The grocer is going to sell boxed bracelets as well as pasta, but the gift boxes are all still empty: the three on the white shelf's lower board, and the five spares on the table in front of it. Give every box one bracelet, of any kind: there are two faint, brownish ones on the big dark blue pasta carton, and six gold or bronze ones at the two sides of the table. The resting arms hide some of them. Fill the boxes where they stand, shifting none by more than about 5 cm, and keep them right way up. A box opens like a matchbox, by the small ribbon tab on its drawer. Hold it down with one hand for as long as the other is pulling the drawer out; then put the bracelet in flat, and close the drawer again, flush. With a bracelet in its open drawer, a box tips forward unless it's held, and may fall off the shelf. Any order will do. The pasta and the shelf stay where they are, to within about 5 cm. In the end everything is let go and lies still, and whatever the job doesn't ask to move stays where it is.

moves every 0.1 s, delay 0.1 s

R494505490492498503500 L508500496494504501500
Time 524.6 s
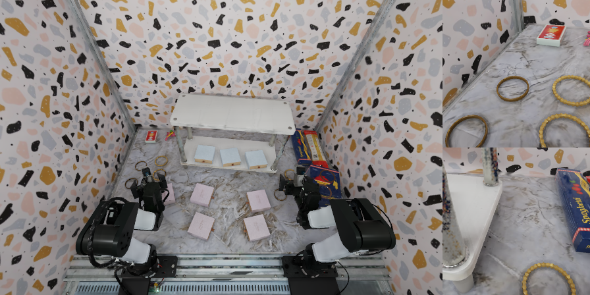C549 R587692375499528596600494503095 L417690366452524584587511547096

R487510480484497505500 L515501493488508502500
R478505471480495509489 L527497492488514502500
R470506465478493513489 L536497493489519502500
R475512470478494512494 L532503495489517503500
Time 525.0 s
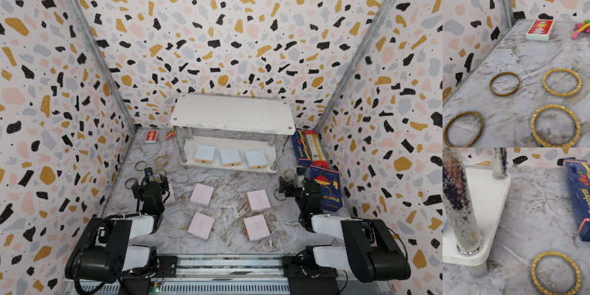C549 R583690369495536593600499506088 L422688364459528586591514539096

R473512471477494514471 L534505494490518503500
R470508470477493516471 L537503494491518503500
R473502475483494514484 L531498496494515502500
R472496475485494515470 L532497496495516502500
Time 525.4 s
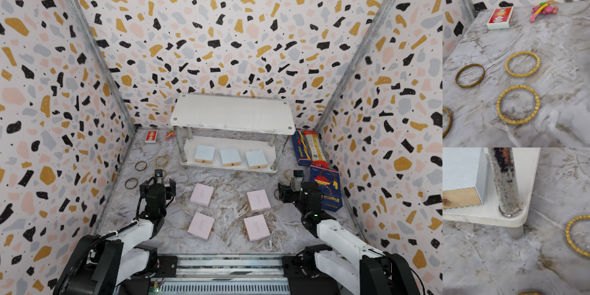C549 R576691360483551585598512512057 L434690362475536590596518519096

R469497472484493516470 L535496496495517502500
R474496478488494513485 L529495497497514502500
R472493477488494514479 L533493497497516502493
R469494475487493515479 L535493496496518502493
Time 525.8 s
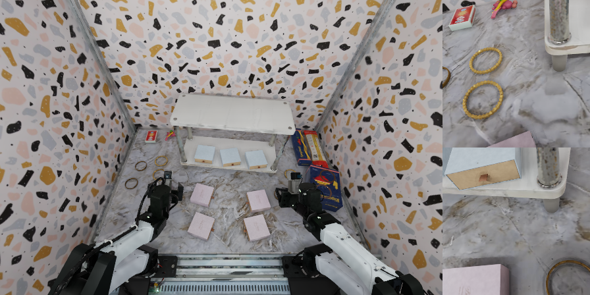C549 R567691352470559575595527516016 L445691360491542590598521501093

R474492481490494512490 L528492498497514501500
R475497485493495511500 L533492497497516501493
R475504488494496510500 L537494495495518501493
R480503491496497508500 L531494497497515501500
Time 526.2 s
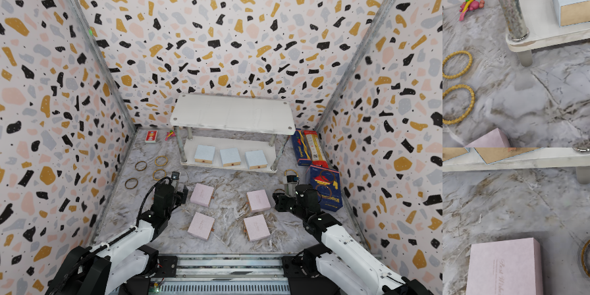C549 R560691347461562568591537518003 L453691359503547588597522486085

R489501495498499506500 L533495495496516501493
R496497500500501504500 L536499492494518502493
R497496501501500503500 L533499493495516502500
R497497501 L536499493494518502493
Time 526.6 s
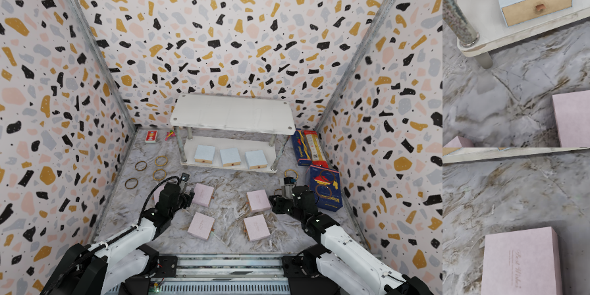C549 R557692345457563565589542518003 L464692356517552583592521468077

R497496501 L539499492493521502493
R497496501 L532496495495517501500
R497496501 L535496494495518500493
R497496501 L539497491494520501493
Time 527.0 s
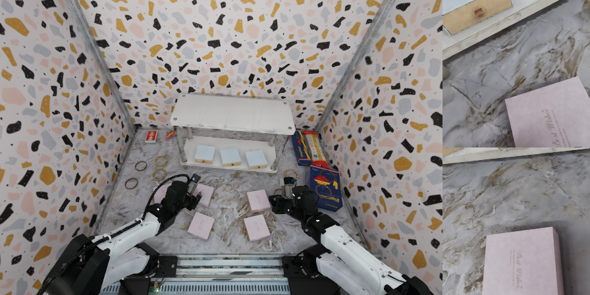C549 R557692344457563565589542518003 L474693354530559575585520451069

R497496501 L533497493496516501500
R497496501 L535496493496518500493
R497496501 L538497491494520501493
R498497501 L546498489493523501490
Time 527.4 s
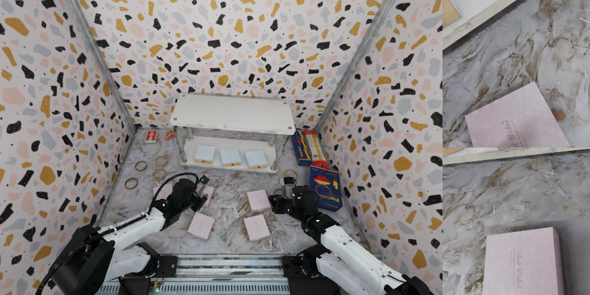C549 R557692345457562565589543518003 L484695352541564565575517436060

R498498501 L550497488492525501493
L549498486492526501490
L548499486491526501493
L547499485491526501500
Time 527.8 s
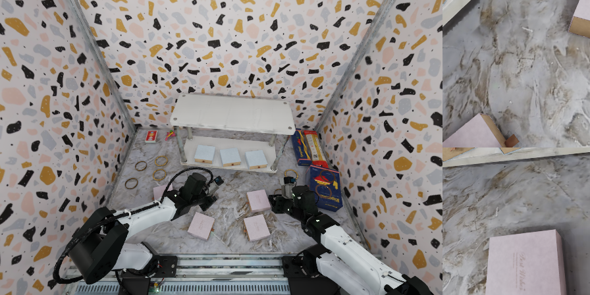C549 R557691345456562565588543519003 L499695349553570547557511419047

L547500485491526501500
L544501486492524501500
L539501487493522501500
L532501488494519501500
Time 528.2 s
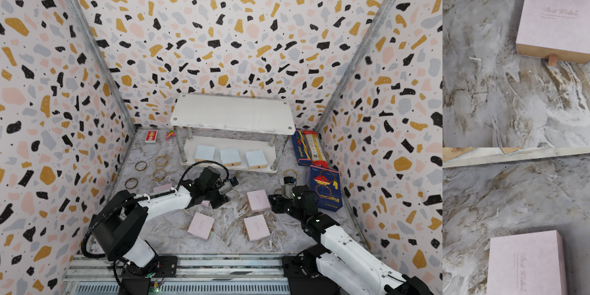C549 R556691345456561565588543519003 L515697347561575525534504406046

L520499490496513500500
L516500493497509500500
L515502495498506500500
L517502498499506499500
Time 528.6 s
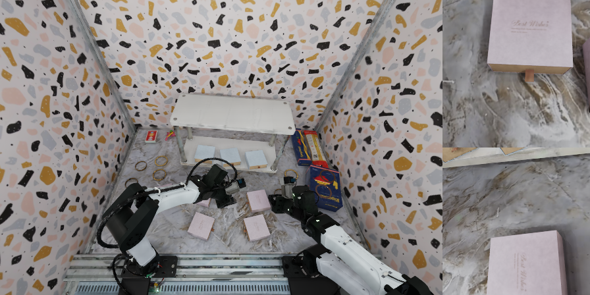C549 R556691345456561565588543519003 L520698345563576517525501403046

L516501499499505499500
L515499500500504498500
L515497501500504498500
L515498501500504498500
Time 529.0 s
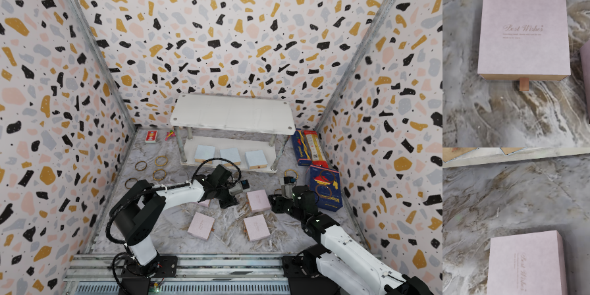C549 R556691345456561565588543519003 L523700345562577514522500402046

L515498502501504498500
L513497501501503498500
L510496500501503497500
L509495501501502497500
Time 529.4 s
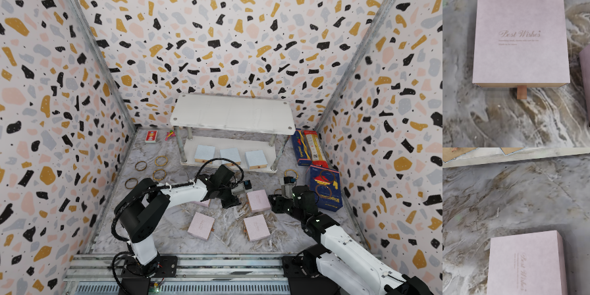C549 R556691345456561565588543519003 L525701345562577513520500402046

L508495502501502497500
L508495502501502497500
L508495502501502497500
L508495502501502497500
L508495502501502497500
L508495502501502497500
L507495502
L505495501
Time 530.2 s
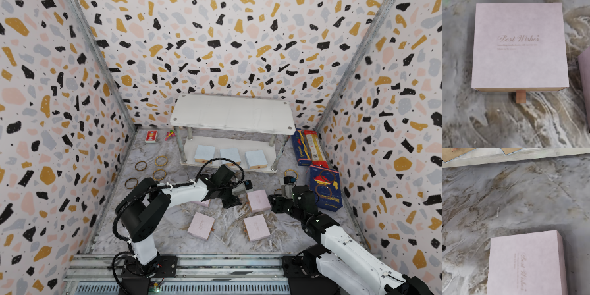C549 R556691345456561565588543519003 L526700345564576512519500402046

L503497500
hold
hold
hold
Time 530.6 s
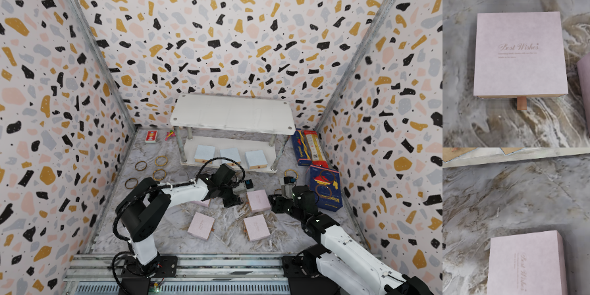C549 R556691345456561565588543519003 L527699346565575512519500402046

R496507505504501501500 L507507502501499499500
R492514511508502502500 L515514505503499498500
R492525510506502502500 L520525504502499498500
R495526510505502502500 L520531504
R498516511506503502500 L518528505501496500500
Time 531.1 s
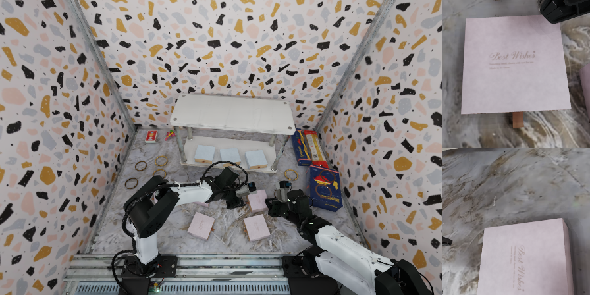C549 R554703344455563563588544520003 L533707345566575511516501401046

R499510510507502502500 L517522506501496500500
R504512500501502499500 L514513506501496500500
R510522488492502495500 L511508506500496500500
R514531479486502492500 L505503506500496501500
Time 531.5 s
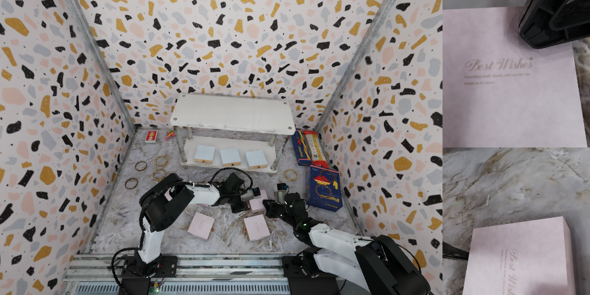C549 R553705346453559566587545522002 L537713345565575510516500401046

R517538473483502491500 L503501505500497500500
R516538474483502491500 L502499504501497500460
R515537475484502492500 L502499504501497500460
R515536475484502492500 L502499504501497500476
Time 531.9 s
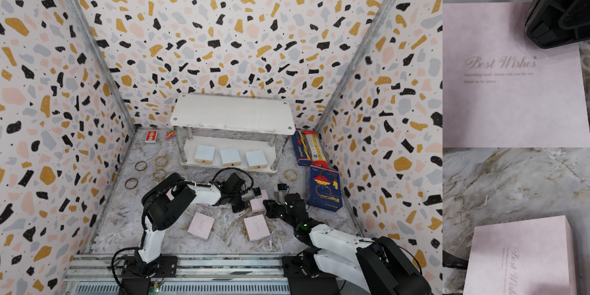C549 R553705346454559566587544521002 L537714345564576511517500401017

R514535475484502492500 L502500502500498500492
R514535476484502492500 L501500502500498500492
R514536475484502492500 L501500502500498500492
R514536475484502492500 L495499502
R514536476484502492500 L489498502500498499492
R514536475484502492500 L478499500
R514535476484502492500 L468499495500499499492
R514535476484502492500 L459499493
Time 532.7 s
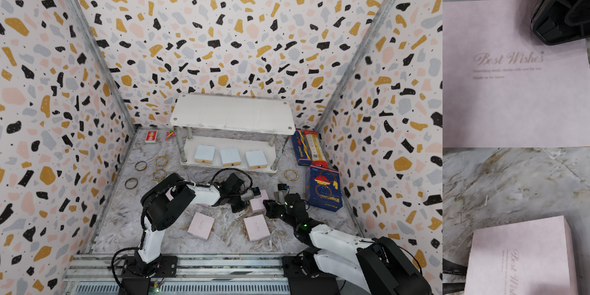C549 R553705345454559567587545521002 L535714345565575512518500402009

R515536476484502491500 L456500493
R515535476484502492500 L457500493
R515534476485502492500 L457500492
R515535476484502492500 L463501494499499501492
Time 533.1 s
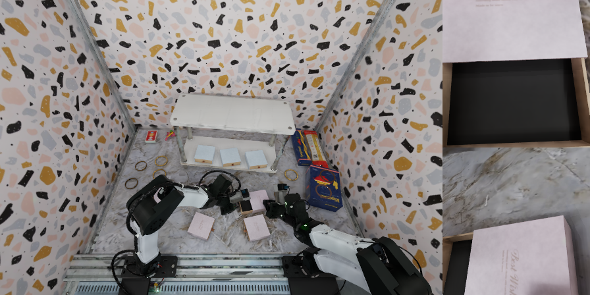C549 R553705345454559567587545521002 L522714343565575512518500402009

R515536476484502491500 L468501495
R515536476484502491500 L479501497
R515536476484502491500 L484501498
R516536476484502491500 L488500498499498502516
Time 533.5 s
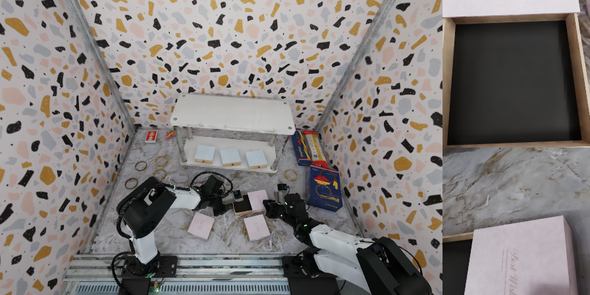C549 R553705345453558566587545521002 L517714342566574512517500402009

R516536476484502491500 L488500498499498502516
R515535476484502492500 L488501498499498502513
R515535477484502492500 L488501497499498502500
R515535477484502491500 L489500497499498502500
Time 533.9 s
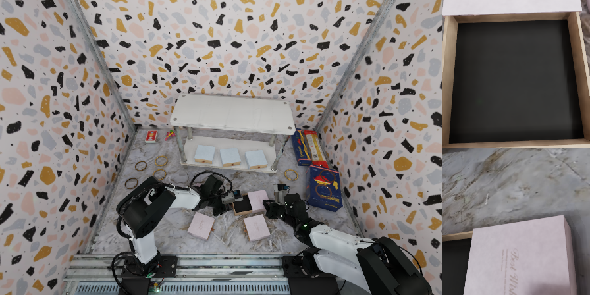C549 R553705345454559566587545521002 L517714342566574512517500402024

R515535477484502492500 L489500497499498502500
R515534477485502492500 L481491493497499505500
R515534477485502492500 L473483488494499508500
R515534477485502492500 L463476492494500509500
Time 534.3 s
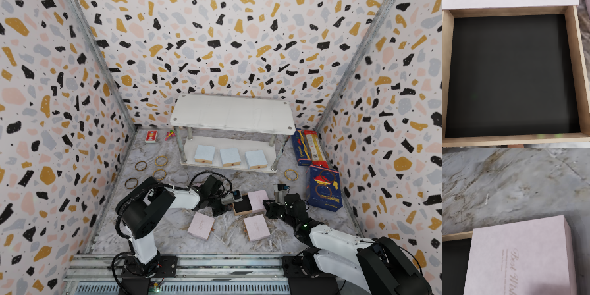C549 R553705345454559566587545521002 L515714341564576511517499401024

R515535477484502492500 L457473498495502508500
R515535477484502492500 L458478500495502508500
R515535477485502492500 L455486500495503507500
R515534477485502492500 L454491500495504507500
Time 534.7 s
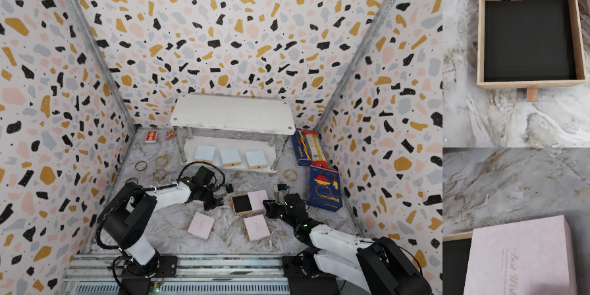C549 R553705345454559566587545521002 L505705344560579510518499402024

R515534477485502492500 L452492504496504506500
R515534477485502492500 L465492501497504504500
R515534477485502492500 L467492501498505504500
R515534477485502492500 L464493502498504504500
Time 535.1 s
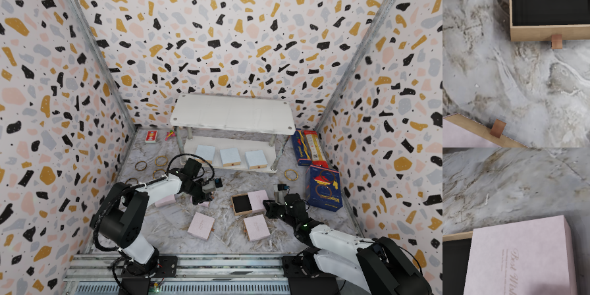C549 R553705345454559566587545521002 L492704348556582507516498401024

R515534477485502492500 L457493507498503505500
R515535477485502492500 L465495504497502504500
R515535477484502492500 L466497501496503504508
R515534477485502492500 L464500500494504505508
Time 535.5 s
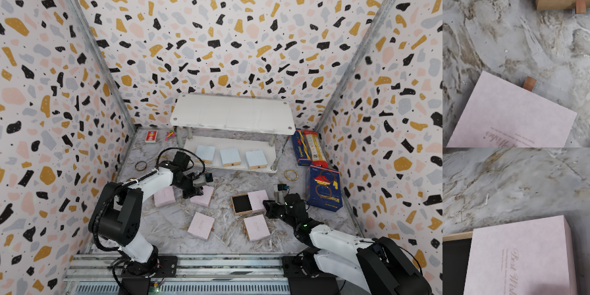C549 R553705345454559566587545521002 L482701353554584510516502401025

R515533477485502492500 L456502503494502506500
R515534477485502492500 L465502499494502505500
R515535477484502491500 L465502497494503505500
R515536477484502491500 L463502499493503506500
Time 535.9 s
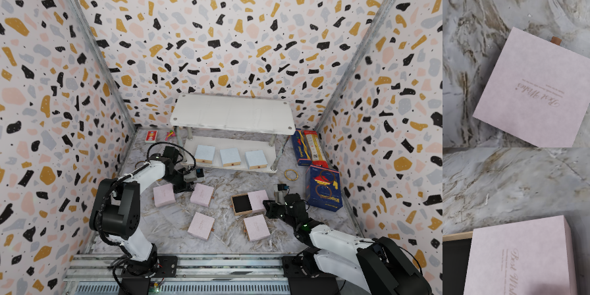C549 R553705345454559566587545521002 L471700358551585510515502401031

R515535477484502492500 L456501504493502507500
R515534477485502492500 L464502499493501506500
R515533477485502492500 L464502496493502506507
R515533477485502492500 L463502496492502506507
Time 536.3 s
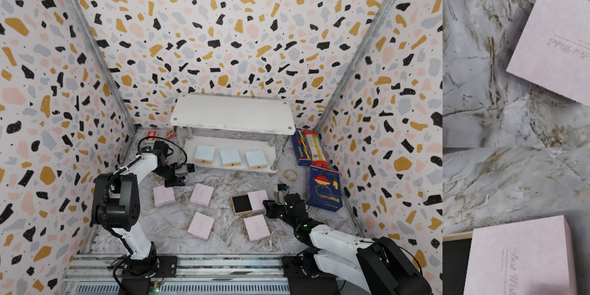C549 R553705345454559566587545521002 L460699364548587510515503401032

R515535477484502492500 L456501501492501507500
R515535477484502492500 L464502498493501506500
R515535477484502492500 L465502496492501505500
R515534477485502492500 L464502495491502505500
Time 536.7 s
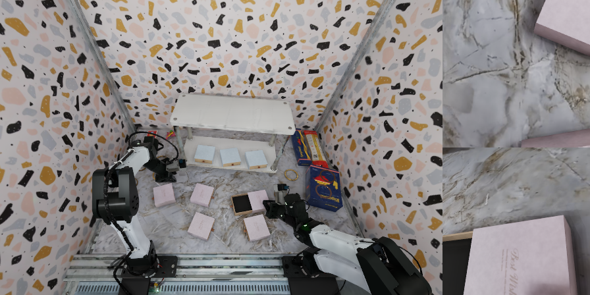C549 R553705345454559566587545521002 L449698370544589511514505401037

R515534477485502492500 L458501500492501505500
R515534477485502492500 L466501496492500505500
R515534477485502492500 L467502494492501505500
R515534477485502492500 L469502494491501504500
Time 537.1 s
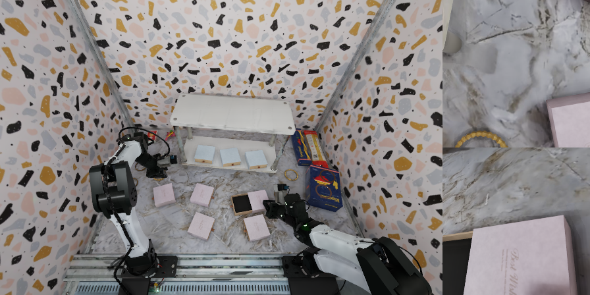C549 R553705345454559566587545521002 L438697375540591511514506401037

R515534477485502492500 L467503497491501504500
R515535477484502492500 L468503495491500503500
R515535477484502491500 L478503488491500502500
R515535477484502492500 L485506486491500502500
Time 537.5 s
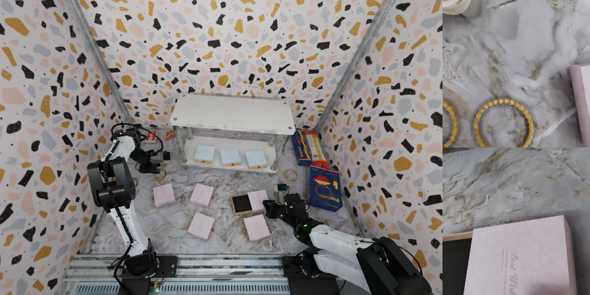C549 R553705345454559566587545521002 L428697380536593511514507401037

R515534477485502492500 L489509486491500501500
R515534477485502492500 L489511488492500501500
R515534477485502492500 L488511488492499501500
R515534477485502492500 L489510488493499501500
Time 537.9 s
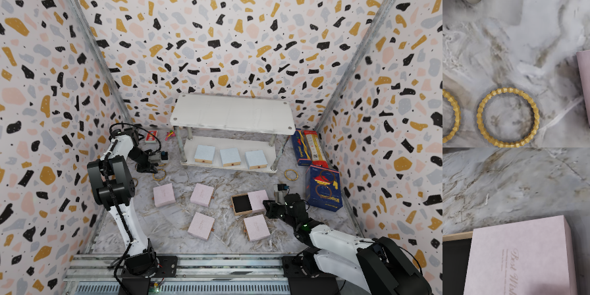C549 R553705345454559566587545521002 L425699381535593510513506401037

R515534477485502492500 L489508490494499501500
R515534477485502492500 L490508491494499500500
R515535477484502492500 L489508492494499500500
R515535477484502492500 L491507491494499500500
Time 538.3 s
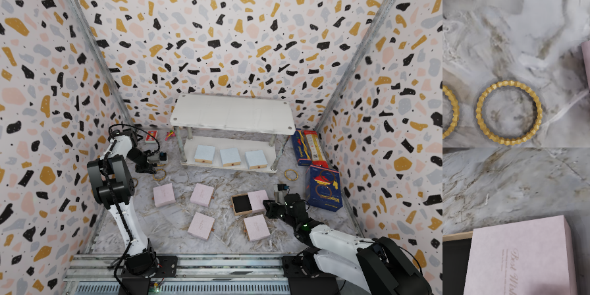C549 R553705345454559566587545521002 L423701382535593510513506401037

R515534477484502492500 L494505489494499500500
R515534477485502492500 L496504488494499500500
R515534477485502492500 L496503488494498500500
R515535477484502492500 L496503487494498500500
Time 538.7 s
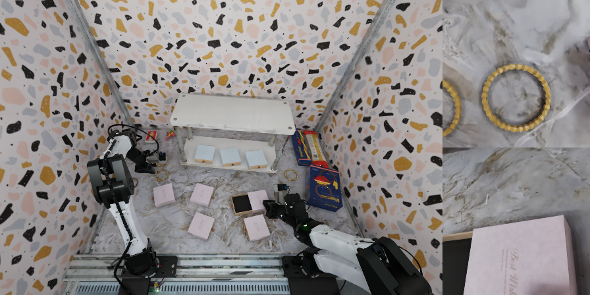C549 R553705345454559566587545521002 L422701382535593510512506401037

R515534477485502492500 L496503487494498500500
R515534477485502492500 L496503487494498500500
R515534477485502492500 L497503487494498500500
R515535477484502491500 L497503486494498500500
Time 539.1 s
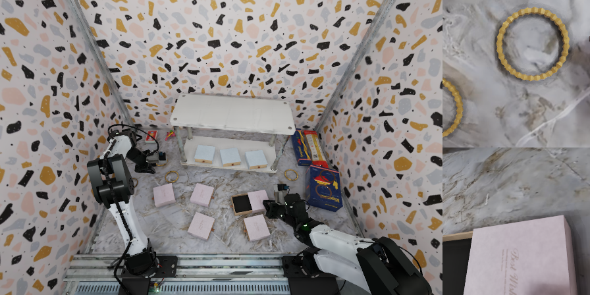C549 R553705345454559566587545521002 L422701383535593510512506401037

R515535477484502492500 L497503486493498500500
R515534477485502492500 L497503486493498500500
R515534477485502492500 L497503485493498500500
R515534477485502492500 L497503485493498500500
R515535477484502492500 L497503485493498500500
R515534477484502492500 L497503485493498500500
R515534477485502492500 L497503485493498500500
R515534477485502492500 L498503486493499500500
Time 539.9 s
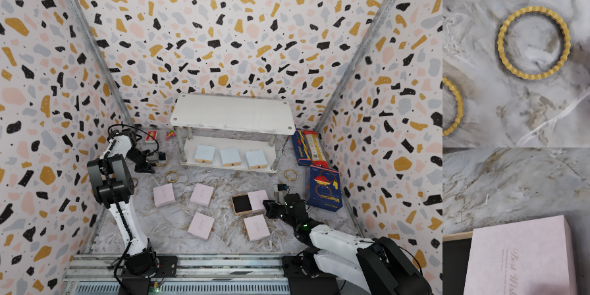C549 R553705345454559566587545521002 L421701382534593510513506401037

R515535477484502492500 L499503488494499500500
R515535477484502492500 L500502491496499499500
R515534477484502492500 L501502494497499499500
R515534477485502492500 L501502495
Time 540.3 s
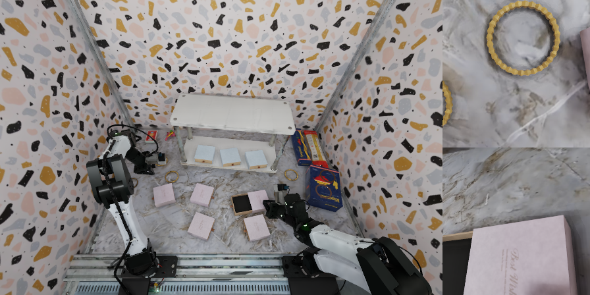C549 R553705345454559566587545521002 L421702380534594507513503401037

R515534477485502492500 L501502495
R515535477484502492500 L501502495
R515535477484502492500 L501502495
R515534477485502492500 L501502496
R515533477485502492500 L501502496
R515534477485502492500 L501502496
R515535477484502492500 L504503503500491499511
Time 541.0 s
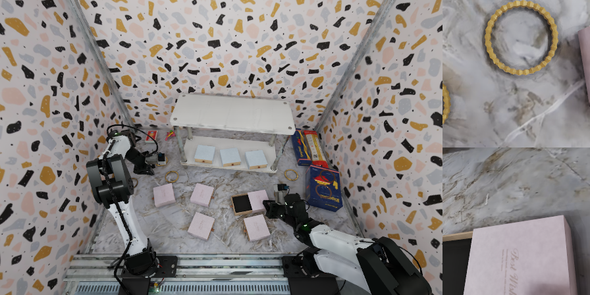C549 R553705345454559566587545521002 L421702380534594507513502401037

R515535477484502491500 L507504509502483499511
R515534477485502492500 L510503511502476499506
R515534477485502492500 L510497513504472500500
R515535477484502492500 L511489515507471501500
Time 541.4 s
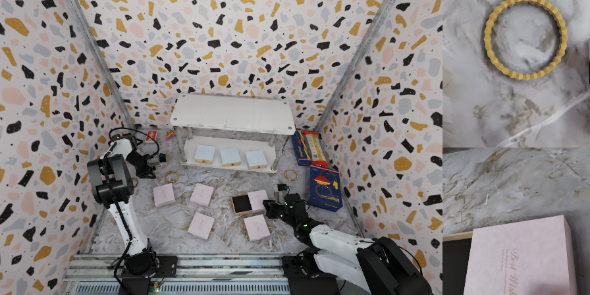C549 R553705345454559566587545521002 L422707379534594508532497405048

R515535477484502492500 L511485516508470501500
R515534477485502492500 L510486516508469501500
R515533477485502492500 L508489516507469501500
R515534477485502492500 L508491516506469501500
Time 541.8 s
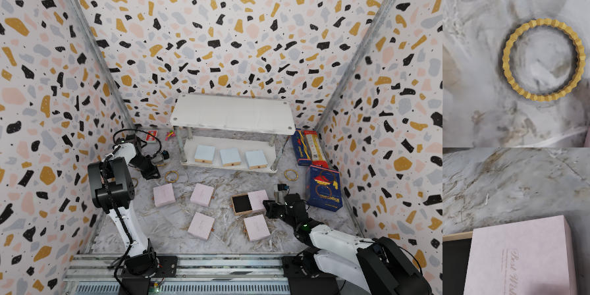C549 R553705345454559566587545521002 L425707380529594518557498418048

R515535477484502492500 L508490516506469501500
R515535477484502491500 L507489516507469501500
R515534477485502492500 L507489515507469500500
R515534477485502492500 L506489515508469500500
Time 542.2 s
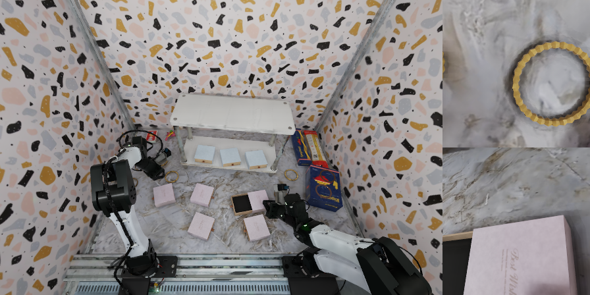C549 R553705345454559566587545521002 L428708380523595523575498434048

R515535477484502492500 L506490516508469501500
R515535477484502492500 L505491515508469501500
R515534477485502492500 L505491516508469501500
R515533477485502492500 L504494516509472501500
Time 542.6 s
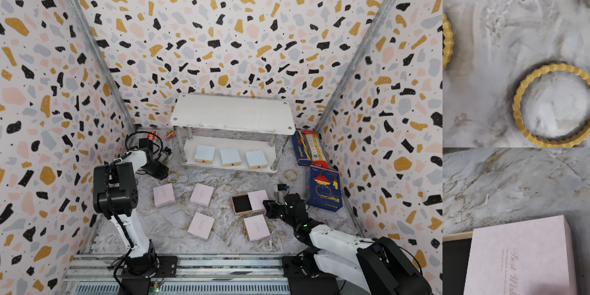C549 R553705345454559566587545521002 L430710381515595528591498458048

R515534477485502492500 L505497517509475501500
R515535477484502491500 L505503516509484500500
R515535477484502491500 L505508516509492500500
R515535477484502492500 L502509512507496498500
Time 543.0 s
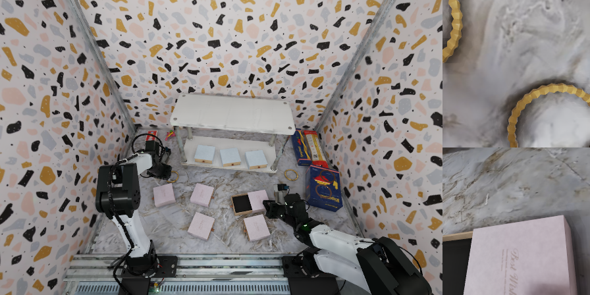C549 R553705345454559566587545521002 L432713382509595531597499477048

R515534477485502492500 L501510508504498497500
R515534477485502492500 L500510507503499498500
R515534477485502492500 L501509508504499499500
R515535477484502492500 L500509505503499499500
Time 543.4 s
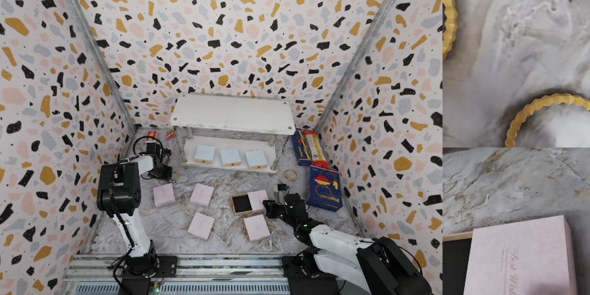C549 R553705345454559566587545521002 L433716382509594532598498479048

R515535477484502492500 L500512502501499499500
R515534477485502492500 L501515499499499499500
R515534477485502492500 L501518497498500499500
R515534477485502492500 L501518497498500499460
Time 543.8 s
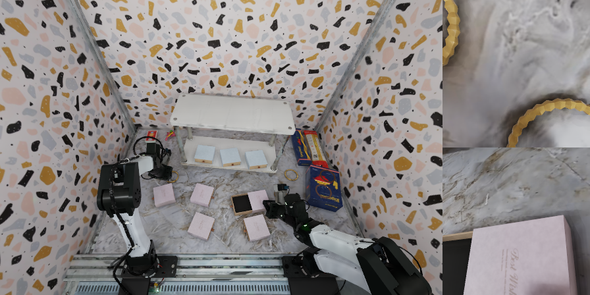C549 R553705345454559566587545521002 L433716383509594534598498479048

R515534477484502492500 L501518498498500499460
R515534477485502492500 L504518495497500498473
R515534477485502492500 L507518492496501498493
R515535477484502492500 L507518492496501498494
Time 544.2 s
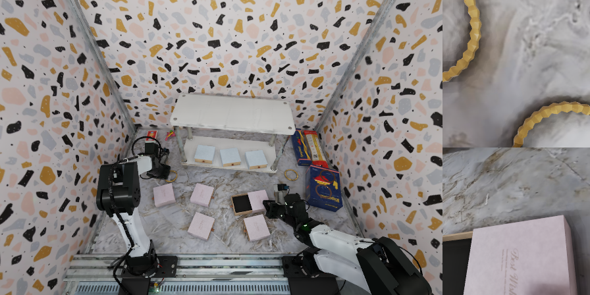C549 R553705345454559566587545521002 L430716384507593535598499481007

R515535477484502492500 L507517492496501498494
R515535477484502492500 L507518492496501498494
R515534477485502492500 L508504490495502500494
R515533477485502492500 L508491487495502502494
R515533477485502492500 L509476482494504503494
R515535477484502492500 L508460479495505503494
R515536477484502491500 L505445473499506504494
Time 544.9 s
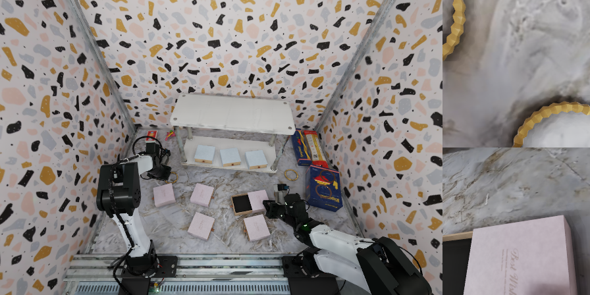C549 R553705345454559566587545521002 L432715380508595529598498479007

R515535477484502491500 L501433472504507505494
R515533477485502492500 L512442471506506506494
R515533477485502492500 L523459469505505506494
R515535477484502492500 L527479472502504505494
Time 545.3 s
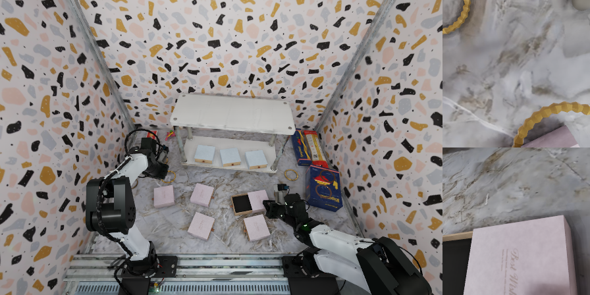C549 R553705345454559566587545521002 L434698372506595531597502475007

R515536477484502491500 L531490477501502505494
R515535477484502492500 L532491485504500504494
R515533477485502492500 L535489489506499504494
R515533477485502492500 L538488490507499503494
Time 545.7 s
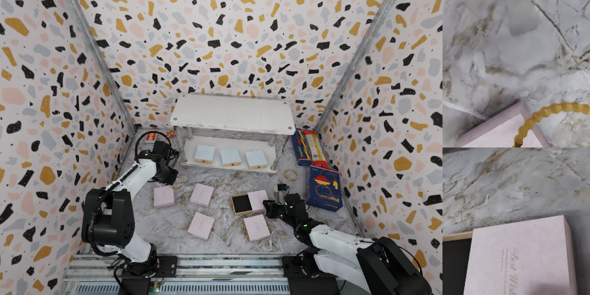C549 R553705345454559566587545521002 L446696364504596529594505468007

R515534477485502492500 L537489492507499503494
R515535477484502491500 L538491492506499503494
R515535477484502491500 L524492496505498502494
R515535477484502492500 L524492496505497502494
